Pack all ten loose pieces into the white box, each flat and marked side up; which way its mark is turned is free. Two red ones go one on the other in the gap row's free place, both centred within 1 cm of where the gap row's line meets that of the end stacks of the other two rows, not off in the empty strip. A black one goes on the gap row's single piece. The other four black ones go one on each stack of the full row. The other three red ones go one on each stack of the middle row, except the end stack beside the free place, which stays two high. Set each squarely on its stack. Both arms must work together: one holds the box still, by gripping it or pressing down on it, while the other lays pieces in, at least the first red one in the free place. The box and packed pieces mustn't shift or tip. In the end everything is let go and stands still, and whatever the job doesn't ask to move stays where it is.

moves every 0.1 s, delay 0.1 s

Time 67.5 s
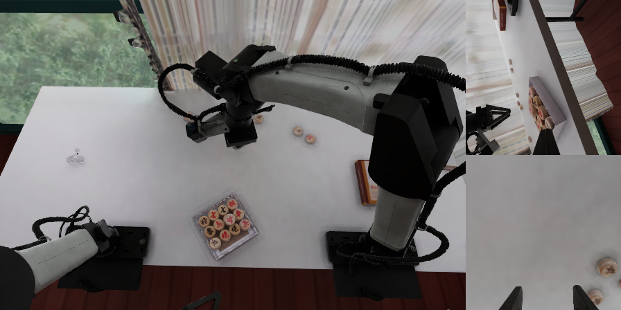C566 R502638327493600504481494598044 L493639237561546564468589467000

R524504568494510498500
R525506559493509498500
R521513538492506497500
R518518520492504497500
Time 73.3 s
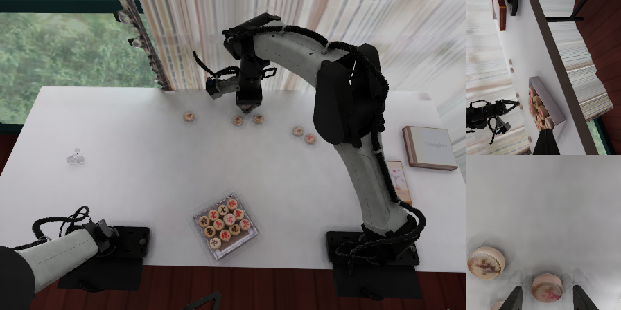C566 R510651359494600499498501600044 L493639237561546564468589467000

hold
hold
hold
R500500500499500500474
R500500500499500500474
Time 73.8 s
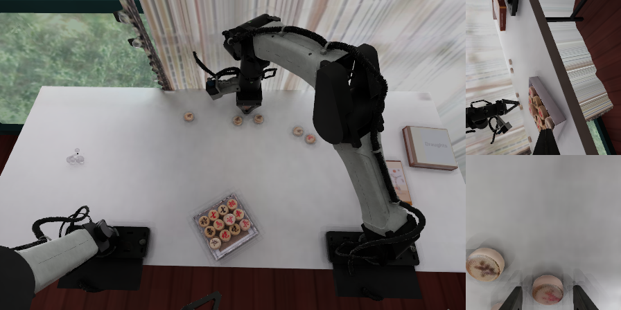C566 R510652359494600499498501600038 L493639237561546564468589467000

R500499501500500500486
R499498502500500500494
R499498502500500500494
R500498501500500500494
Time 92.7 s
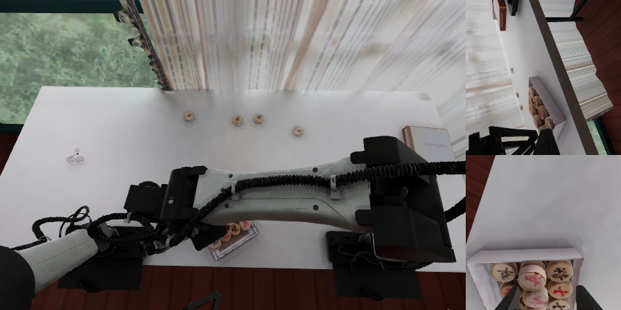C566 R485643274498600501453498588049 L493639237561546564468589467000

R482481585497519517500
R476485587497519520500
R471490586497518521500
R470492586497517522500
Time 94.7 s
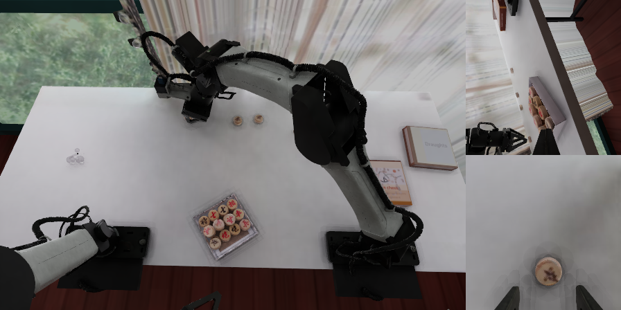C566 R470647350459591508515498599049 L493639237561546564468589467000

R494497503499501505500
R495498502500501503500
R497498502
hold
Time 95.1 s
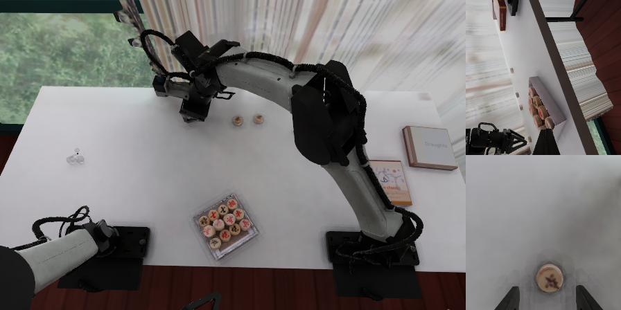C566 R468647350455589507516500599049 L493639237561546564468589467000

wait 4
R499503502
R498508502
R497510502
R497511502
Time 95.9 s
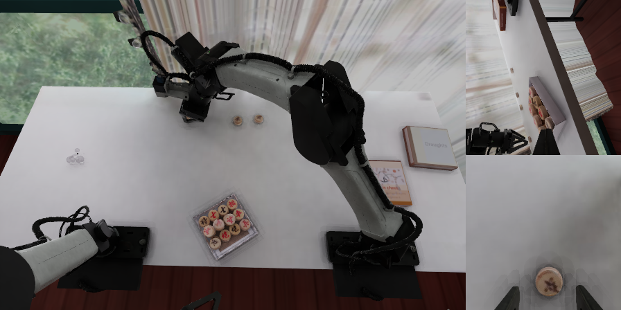C566 R468648350455589507516500599049 L493639237561546564468589467000

R497508502
R498505501
R498502501
hold
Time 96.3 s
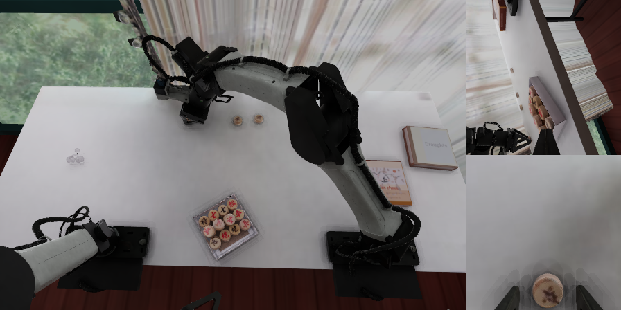C566 R467651351455589507516500599049 L493639237561546564468589467000

hold
hold
R500501501500500500469
R500501501500500500469
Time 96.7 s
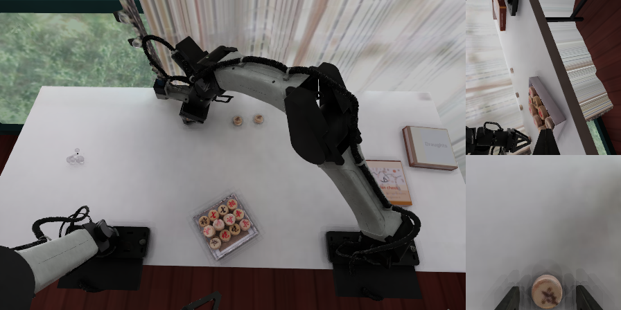C566 R467651351455589507516500599041 L493639237561546564468589467000

R500501500500500500485
R499500500500499500495
R500500500500500500495
R500500500500500500495
R500496499500499500505
R500491499
R505478490500497500500
R509465480500494500500
R519455459500488500500
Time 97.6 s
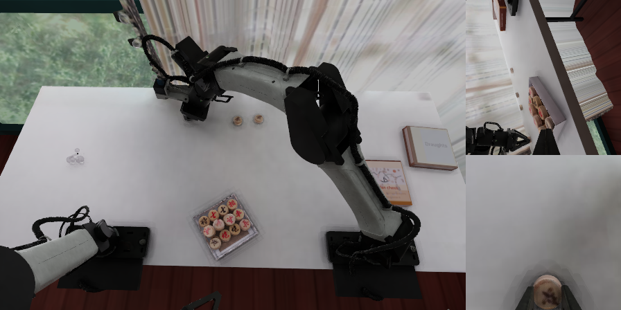C566 R467651351455589507516500599024 L493639237561546564468589467000

R528444440500482500500
R531442425502477502500
R528447419503473504500
R529463415503471504500
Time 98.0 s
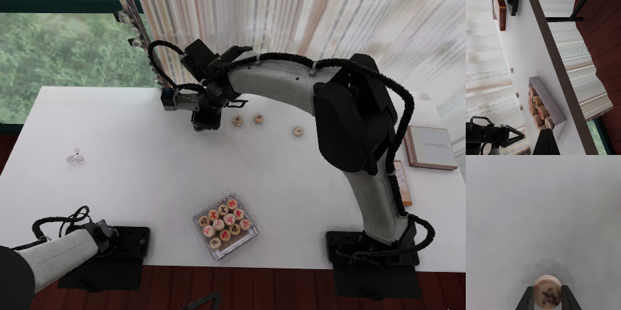C566 R477643335458591499504503600024 L493639237561546564468589467000

R529476418503471504500
R530482419503471505500
R529481421504471506500
R527479425504472507500
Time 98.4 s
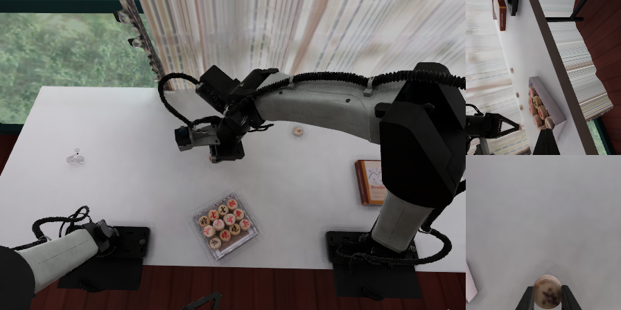C566 R490640309461591486479506598024 L493639237561546564468589467000

R525479428504473507500
R520486443503478507500
R517493455503482506500
R510500473502488505500
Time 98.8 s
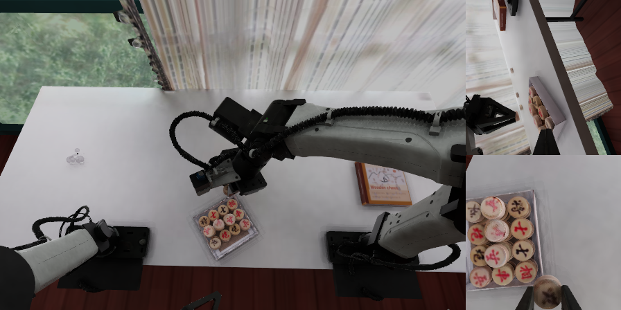C566 R498638289462590478457504590024 L493639237561546564468589467000

R505503484502492504500
R501500492502495505500
R500499493502496505500
R501498493501496504500
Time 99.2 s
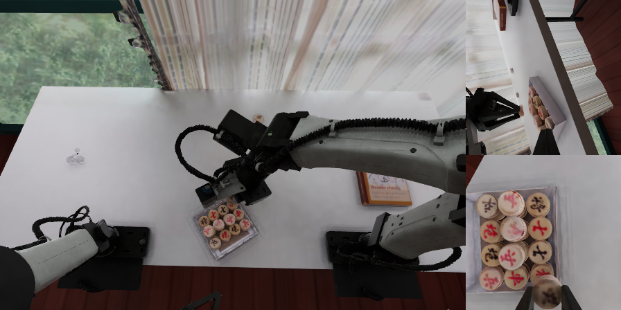C566 R499641286462590477452502588024 L493639237561546564468589467000

R502496492501496503500
R503495492500496502500
R504495491500496502500
R504495491500496502500
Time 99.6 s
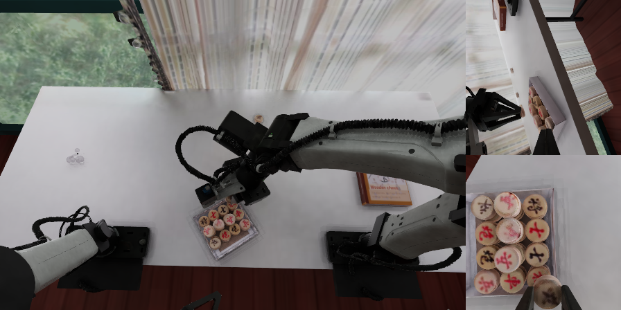C566 R499641286461589478452501588024 L493639237561546564468589467000

R504495491500496502500
R504495492500496502500
R502493495501497502500
R501493497
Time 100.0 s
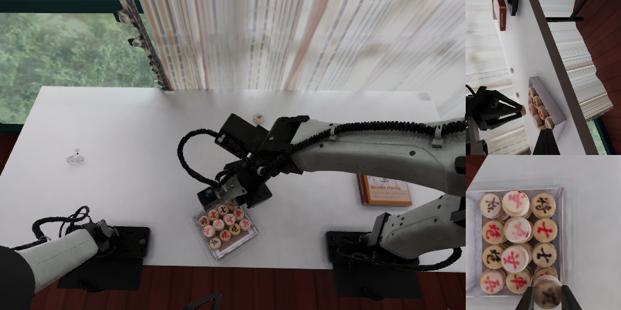C566 R499642284461589477450501587024 L493639237561546564468589467000

R501496498
R502500499
R503502499
R503502499
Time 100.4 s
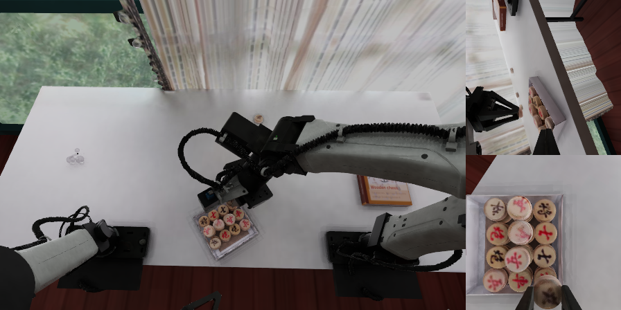C566 R499640284459588477449499586024 L493639237561546564468589467000

R503502499
R502501500
R502501500
R502501500
hold
R501504500
R501508500
R501510500
R500511501
R498510503
R496510504
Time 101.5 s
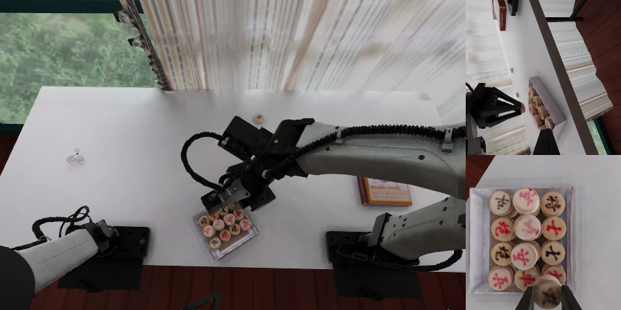C566 R501642283462589476449501586024 L493639237561546564468589467000

R495509504
R494508505
R494507505
R495507505
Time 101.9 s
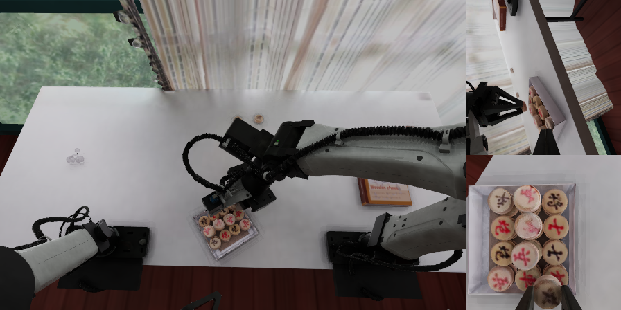C566 R501643283461589476449501586024 L493639237561546564468589467000

R495507504
R495507504
R496506504
R497505503
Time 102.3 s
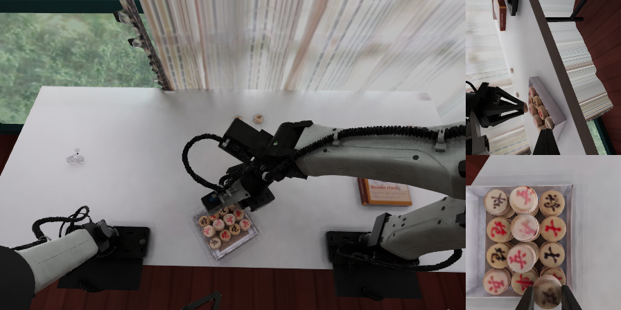C566 R500644283461589476449500586024 L493639237561546564468589467000

R499502502
hold
hold
hold
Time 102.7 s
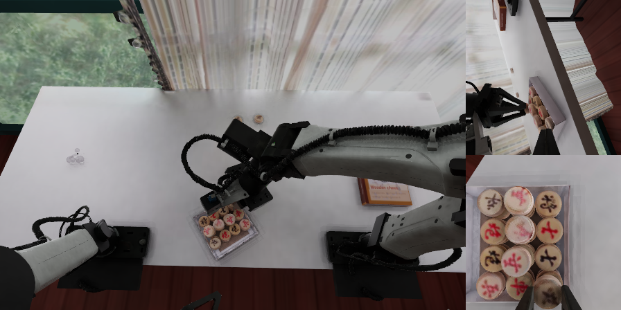C566 R500645284460589477449499586024 L493639237561546564468589467000

hold
R501501499499500499514
R501501499499500499510
R501501499500500499506
R500500499
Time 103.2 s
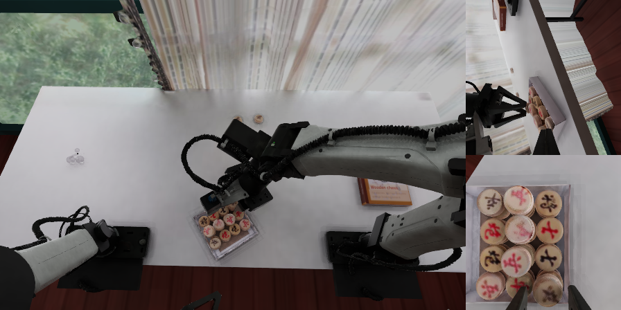C566 R500645284460589477449500586035 L493639237561546564468589467000

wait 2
R501495501
R501491500
R501483502
R500474504
R500473519502500498515
R501475531504500496515
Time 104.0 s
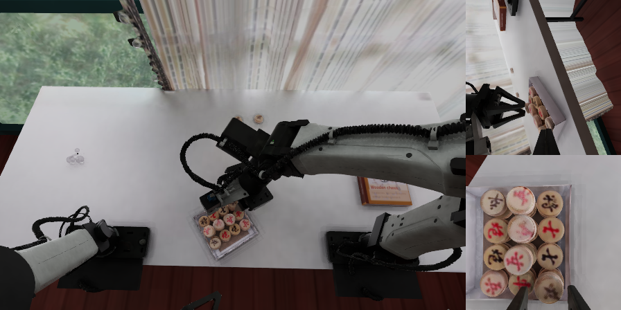C566 R500643284461589476449501586038 L493639237561546564468589467000

R506482552507500491508
R513494565507499484500
R518501573508498480500
R522502576509497478500
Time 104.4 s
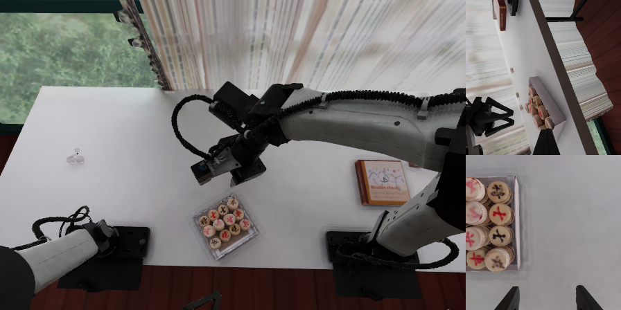C566 R497638302465592483451497587049 L493639237561546564468589467000

R524500575509497477500
R525499575509496476500
R526500569508496477500
R528502563506497477500
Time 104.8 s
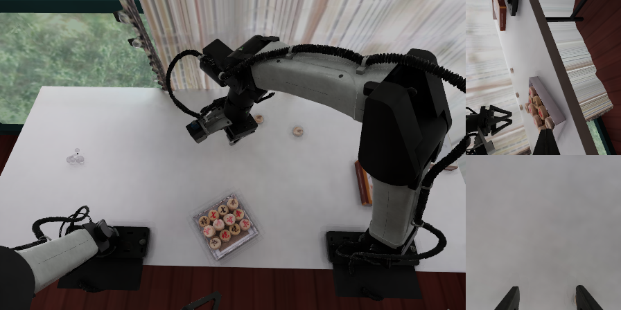C566 R497638330479598495451494587049 L493639237561546564468589467000

R528507544503497479500
R526512530502498482500
R523516510499498485500
R518517501498498489500
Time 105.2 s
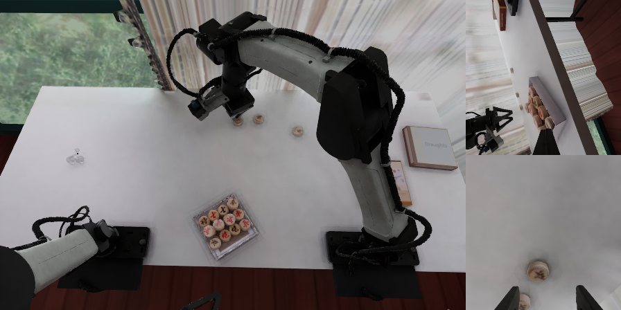C566 R499641346492600501449495586049 L493639237561546564468589467000

R514512500499498492500
R512509500499499494500
R511507499499499495500
R511507499499500495500
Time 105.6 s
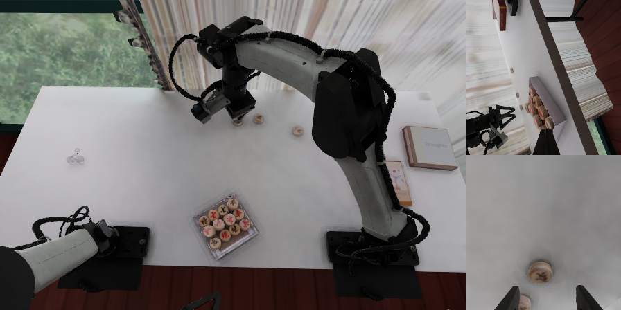C566 R501644347496600501448497585049 L493639237561546564468589467000

R510507499499500495500
R509505501500500495500
R509505501500500496500
R509505501500500496500
R508505500500500496500
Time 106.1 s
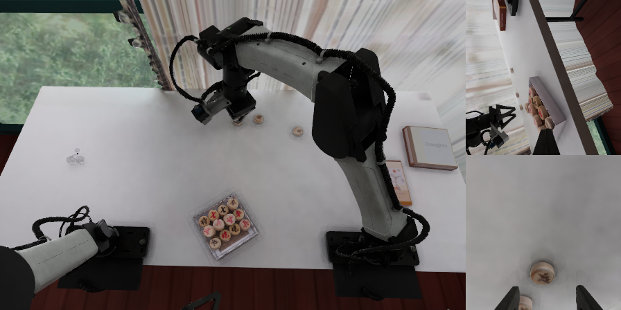C566 R502645346497600500448498585049 L493639237561546564468589467000

R506504500500500497500
R504503500
R503502499
R502502499
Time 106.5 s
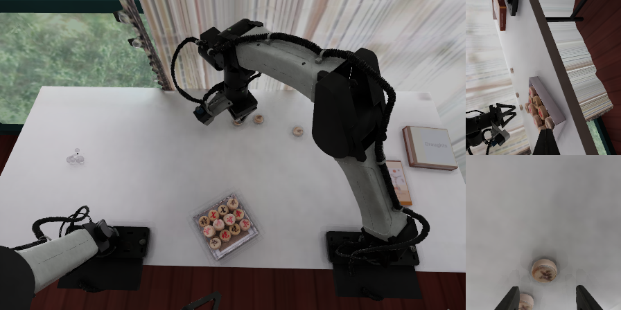C566 R503645347500600501448499585049 L493639237561546564468589467000

hold
hold
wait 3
R501505499
R502510499499500499500
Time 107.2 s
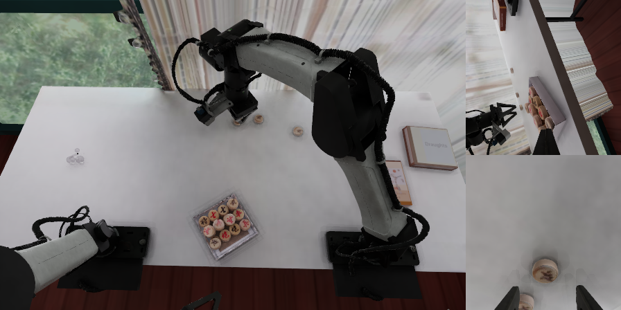C566 R503646347500600501448500585049 L493639237561546564468589467000

R501513500
R499513503
R498510505
R497508507502500502500
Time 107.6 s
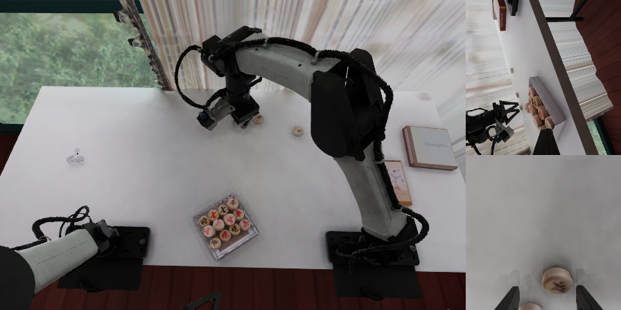C566 R505650345503600497448504585049 L493639237561546564468589467000

R495504508502500502500
R495502507502500502500
R495500507503500502500
R494498507503500503500
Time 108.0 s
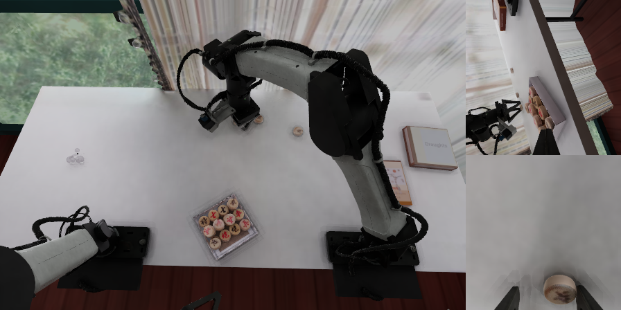C566 R506652345504600496448505585049 L493639237561546564468589467000

R494497507503500503500
R494497507503500503500
R495497506503500502500
R496497505503500502500
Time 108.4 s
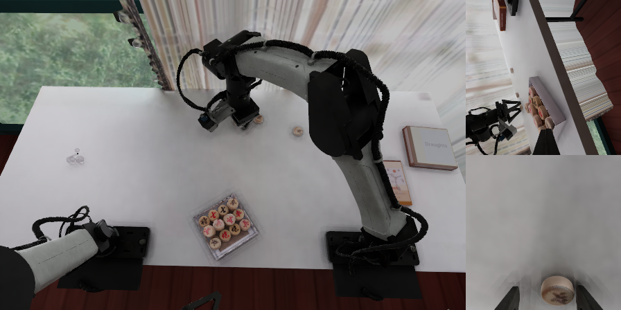C566 R505652346503600497448504585049 L493639237561546564468589467000

R497497504
R498497503
R499497501
R500497500
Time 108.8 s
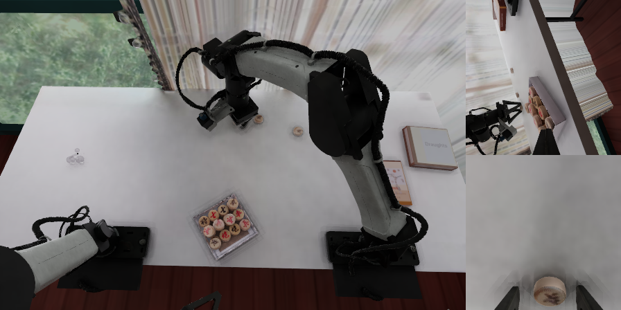C566 R504652347502600499448502585049 L493639237561546564468589467000

R500497500
R500497500
R500497500
R500497500
R500497500
R500497500
R500497500
R500497500
R500497500
R500497500
R500497500
R500497500
R500497500
R500497500500500500469
R500497500500500500469
R500498500500500500484
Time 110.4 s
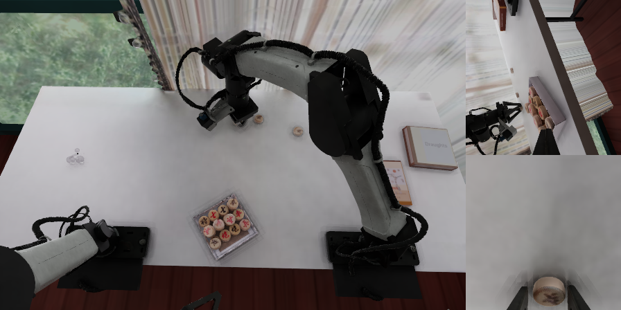C566 R504652347502600499448502585029 L493639237561546564468589467000

R500497500500500500494
R500498500500500500494
R500498500500500500495
R500493499500500500504
R500489499
R498476488
R496465476
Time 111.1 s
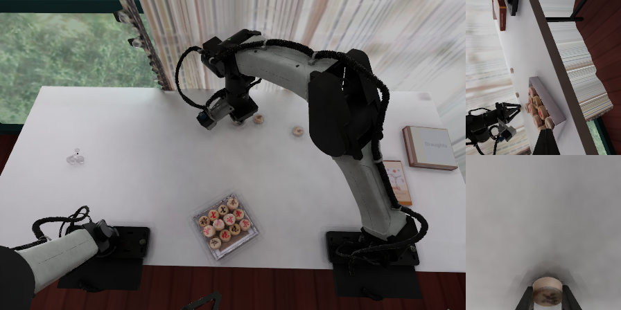C566 R504651347501600499448501585024 L493639237561546564468589467000

R493459452
R488462430
R486479409497501498500
R484494404497503498500
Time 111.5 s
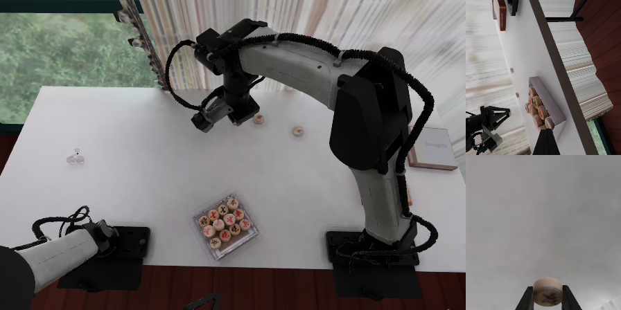C566 R502637334499600502446498584024 L493639237561546564468589467000

R486506406497505498500
R482509413500507500500
R479509420501507502500
R478508424502508503500
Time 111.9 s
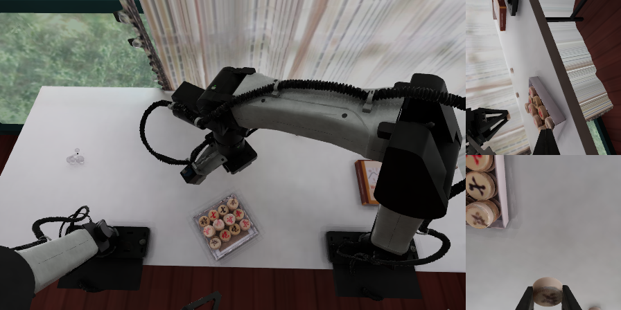C566 R500635302503600499442503582024 L493639237561546564468589467000

R482511442502508503500
R486515457501509503500
R490520478501509502500
R492522491500508502500
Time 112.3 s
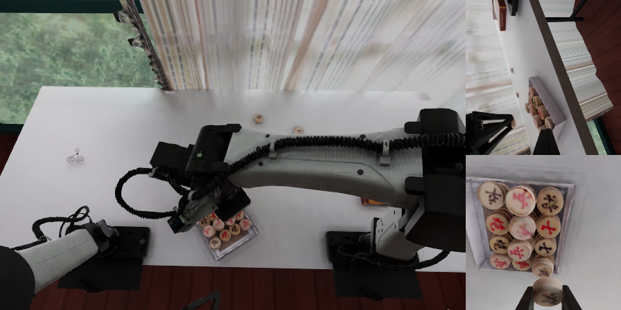C566 R496636282502600500442501582024 L493639237561546564468589467000

R493520497500506502500
R494520498500505502500
R496518497500504501500
R497516497500503500500
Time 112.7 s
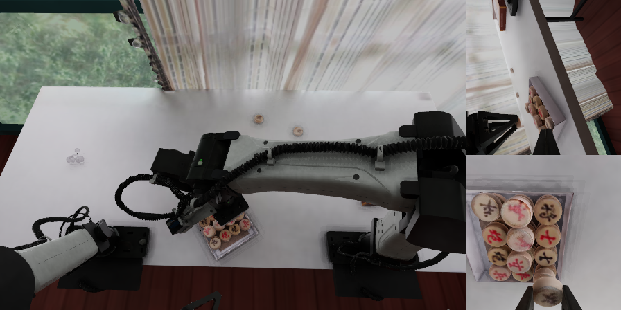C566 R495638281500600501446499584024 L493639237561546564468589467000

R497514497
R498514497
R498514497
R498514496
R498512496
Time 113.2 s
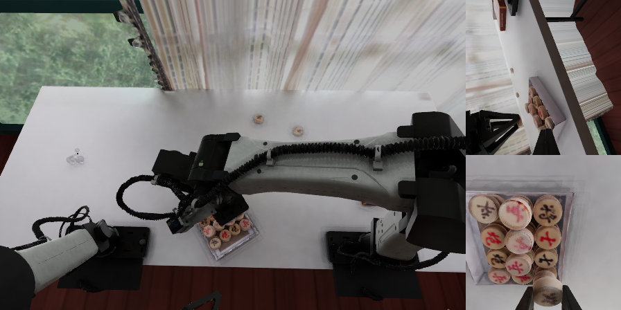C566 R495639281500600501447499585024 L493639237561546564468589467000

R499510497
R499508499
R501507499
R501505500
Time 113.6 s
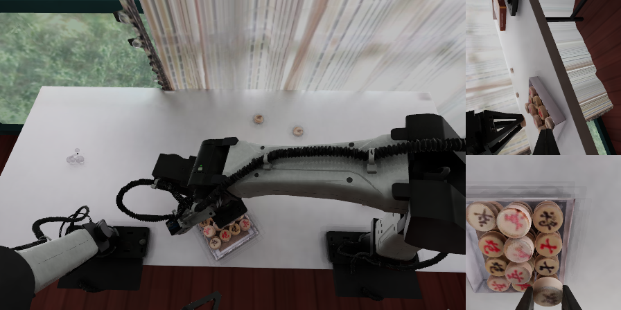C566 R494641281500600501448499585024 L493639237561546564468589467000

R501502500
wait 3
R500502500
R499504500
R499506501
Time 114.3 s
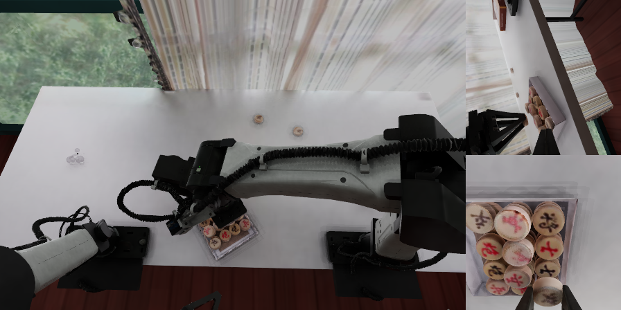C566 R494642281501600501448500586024 L493639237561546564468589467000

R499506501
R500505500
R500503500
hold
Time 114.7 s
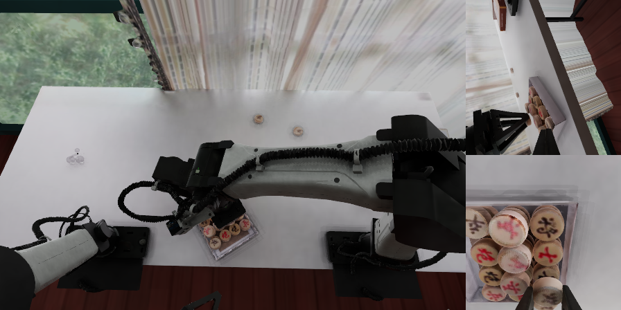C566 R494644281501600501448500586024 L493639237561546564468589467000

hold
hold
hold
R500500500500500501514
R500500500500500501510
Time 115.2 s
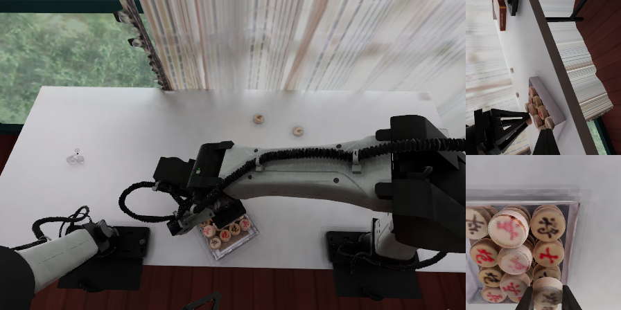C566 R494644281501600501448500586026 L493639237561546564468589467000

R500500500500500501506
hold
hold
hold
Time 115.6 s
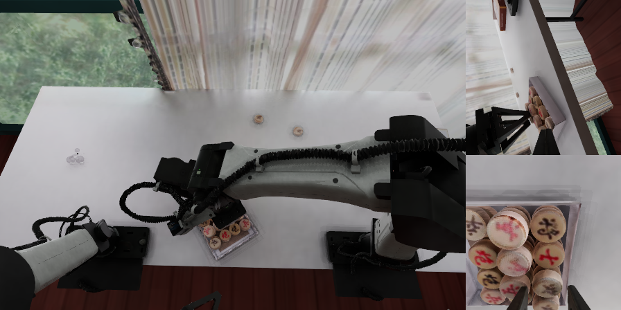C566 R494645281500600501448499586034 L493639237561546564468589467000

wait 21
R499495500
R499491500
R499483502
R500476504
R506476517500500500515
R512478530500500500515
R525485554500499499508
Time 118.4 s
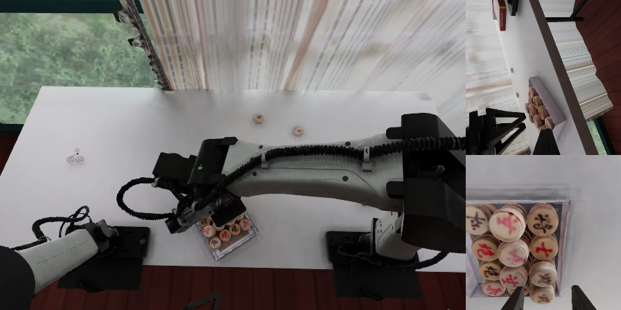C566 R494641283498600501449498586045 L493639237561546564468589467000

R532489569
R536490579499496498500
R536491581499494498500
R535495580499493497500
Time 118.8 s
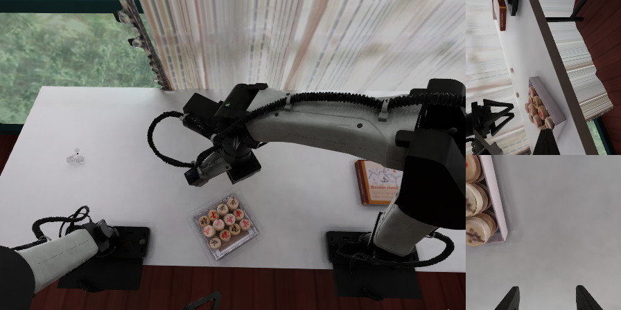C566 R503638307497600503454496589049 L493639237561546564468589467000

R536505577497492495500
R537512571495491494500
R536514567494491494500
R529517549494492494500
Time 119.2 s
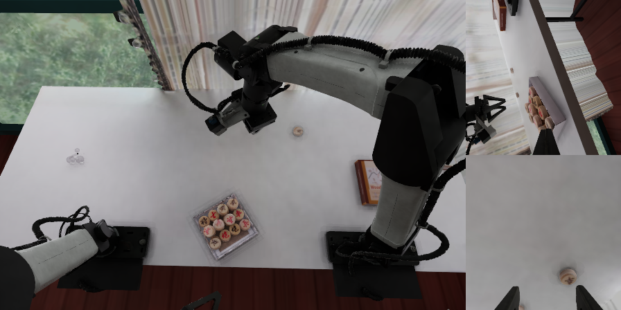C566 R513636337496600506455493589049 L493639237561546564468589467000

R522522533494492495500
R514527512493493495500
R506529501493494495500
R503525497494495496500
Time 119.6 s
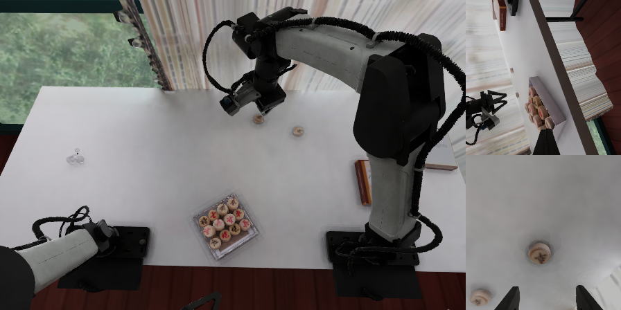C566 R519640349497600505452494588049 L493639237561546564468589467000

R502522498495497497500
R501519498496497497500
R501519498496498497500
R501519498496498497500
